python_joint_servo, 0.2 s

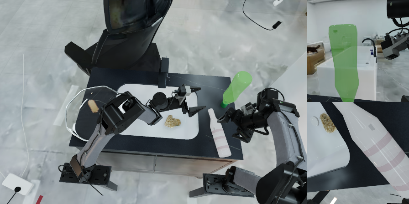R joints -14 71 58 -74 -24 19, 209 -284 139, 13 40 -91, -50 -76 -41, 91. L joints -47 135 70 82 31 -7, 329 -168 170, 18 -95 24, -98 -19 -4, 91. Camera -101 25 864, 49 2 -87, 7 -100 2
right.servo_j([-0.242, 1.243, 1.005, -1.285, -0.426, 0.328])
right.gripper.move(0.091)
left.servo_j([-0.816, 2.354, 1.225, 1.431, 0.540, -0.126])
left.gripper.move(0.091)

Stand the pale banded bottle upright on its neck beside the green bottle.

right.servo_j([-0.068, 1.151, 0.938, -1.177, -0.176, -0.001])
right.gripper.move(0.092)
left.gripper.move(0.092)
